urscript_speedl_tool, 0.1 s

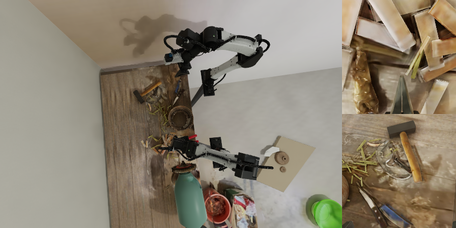R 15 675 350, -60 78 -20, -32 0 95, 87. L 77 919 -72, -12 99 4, -26 -7 96, 18. Camera 960, 0 99 14, 100 0 0

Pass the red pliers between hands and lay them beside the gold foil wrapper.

speedl(in_tool([0.000, 0.000, 0.000, 0.00, 0.00, 0.00]), a=5) # right
rq_move(17) # right
speedl(in_tool([-0.003, 0.003, 0.029, 0.07, -0.12, 0.00]), a=5) # left
rq_move(255) # left
